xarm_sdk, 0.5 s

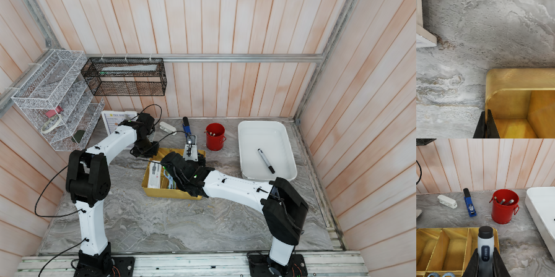R 354 -11 213, 92 -9 -39, -10 -99 -1, 16. L 439 199 73, 19 -3 -98, -9 -100 1, 3. Camera -124 -59 878, 64 -1 -77, -1 -100 0
right.set_servo_cartesian([354.0, -10.8, 213.4, -178.5, -67.3, -7.3])
right.set_gripper_position(142)
left.set_servo_cartesian([439.2, 198.8, 73.3, 179.5, -11.1, -5.2])
left.set_gripper_position(26)

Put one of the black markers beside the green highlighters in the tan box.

right.set_servo_cartesian([343.8, 1.8, 219.6, -181.8, -71.2, -4.2])
right.set_gripper_position(0)
left.set_servo_cartesian([433.5, 200.0, 69.4, 180.3, -9.9, -5.8])
left.set_gripper_position(0)
